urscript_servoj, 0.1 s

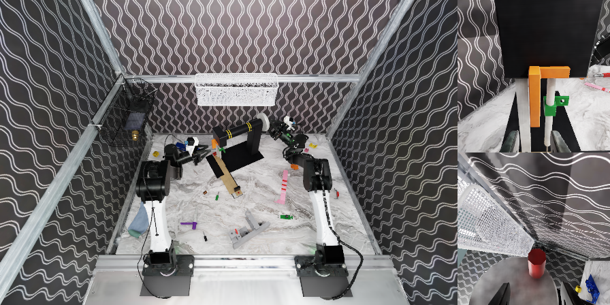R joints 2 159 116 72 -45 103, 649 -158 196, 58 73 35, 33 17 -93, 44. L joints 3 127 65 62 66 0, 499 178 152, 46 -89 0, -89 -46 -1, 29. Camera -125 62 900, 63 0 -78, 0 -100 0
servoj([0.0415, 2.7693, 2.0284, 1.2554, -0.7901, 1.7923]) # right
rq_move(134) # right
servoj([0.0537, 2.2167, 1.1422, 1.0854, 1.1525, -0.0030]) # left
rq_move(177) # left

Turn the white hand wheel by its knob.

servoj([0.0430, 2.7732, 2.0313, 1.2626, -0.7917, 1.7912]) # right
rq_move(136) # right
rq_move(178) # left
